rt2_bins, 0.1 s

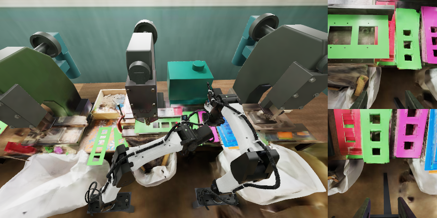R 311 -265 267, 20 0 -98, -2 -100 0, 35. L 257 -118 252, 63 -4 -77, -1 -100 4, 47. Camera -88 8 873, 66 -4 -75, -5 -100 0

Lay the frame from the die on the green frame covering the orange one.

0 127 122 130 128 126 128 156 137 128 125 127 125 128 125
